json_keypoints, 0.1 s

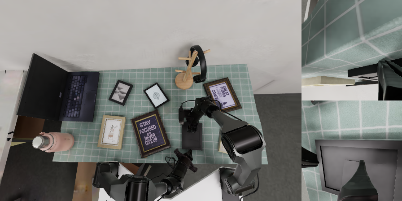R 246 -128 31, -37 16 -91, 92 -5 -39, 58. L 103 -130 16, 57 -43 -70, 68 73 10, 0. Camera 153 8 893, 27 10 -96, 4 -100 -9
{"right": {"points": [290.7, -147.7, 140.4, 210.0, -126.0, 45.9, 281.9, -130.2, 15.7]}, "left": {"points": [35.2, -78.1, 100.4, 109.9, -122.2, 16.9, 96.3, -136.8, 14.9]}}

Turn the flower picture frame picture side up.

{"right": {"points": [284.7, -148.1, 141.8, 202.1, -127.9, 48.6, 273.0, -131.7, 17.3]}, "left": {"points": [42.6, -78.7, 100.2, 118.1, -120.1, 16.0, 104.8, -134.9, 13.8]}}
